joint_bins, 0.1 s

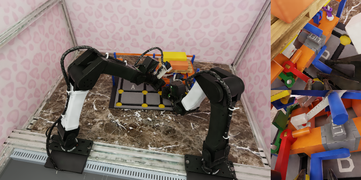R joints 29 110 33 54 13 27, 397 -121 42, 87 25 -43, 10 -93 -34, 30. L joints -43 115 77 2 6 5, 391 -87 94, 49 -60 -64, -77 -63 0, 17. Camera -278 -32 746, 67 10 -74, 15 -99 0

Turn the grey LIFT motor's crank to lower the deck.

128 128 128 128 128 128 67 128 128 128 128 128 128 32
